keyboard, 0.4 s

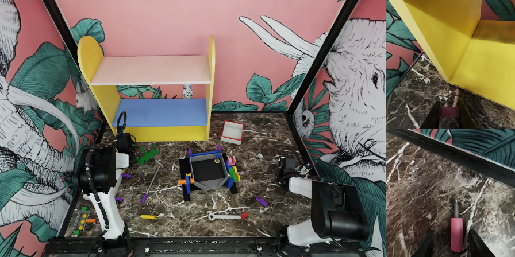R 464 855 397, 57 73 39, 50 7 -86, 40. L -386 833 591, -49 49 72, 87 21 45, 21. Camera 878, 0 77 64, 100 0 0

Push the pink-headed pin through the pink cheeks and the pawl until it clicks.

L> x21
